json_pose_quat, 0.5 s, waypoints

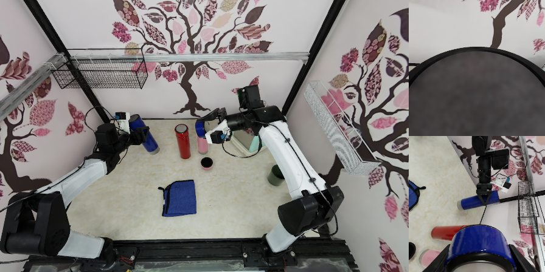R 344 -63 358, 13 91 -39, 47 29 83, 63. L 472 227 222, 89 -33 -31, -24 -93 28, 65. Camera -58 -56 798, 64 -1 -77, -2 -100 0
{"right": {"position": [0.344, -0.063, 0.358], "rotation": [0.080, -0.239, -0.799, -0.545], "gripper": 0.063}, "left": {"position": [0.472, 0.227, 0.222], "rotation": [0.187, 0.809, -0.019, 0.556], "gripper": 0.065}}

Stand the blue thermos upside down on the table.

{"right": {"position": [0.411, 0.019, 0.311], "rotation": [0.153, -0.393, -0.697, -0.580], "gripper": 0.022}, "left": {"position": [0.494, 0.248, 0.164], "rotation": [0.070, 0.791, -0.111, 0.597], "gripper": 0.025}}
